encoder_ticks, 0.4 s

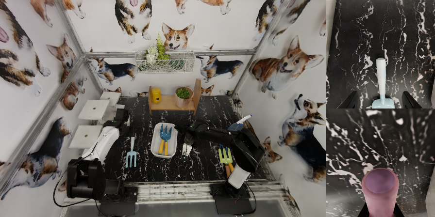R joints 41 100 65 -49 10 -116, 261 -105 56, 18 -7 -98, 39 92 0, 22. L joints -6 80 58 -44 -2 -6, 317 273 133, 40 -1 -92, -1 -100 0, 56. Camera -114 66 872, 64 -2 -76, -3 -100 0
2518,3184,2788,1494,2157,730,22,1980,2957,2713,1544,2023,1985,56

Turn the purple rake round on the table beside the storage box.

2515,3152,2911,1327,2160,731,0,1980,2957,2713,1544,2023,1985,55
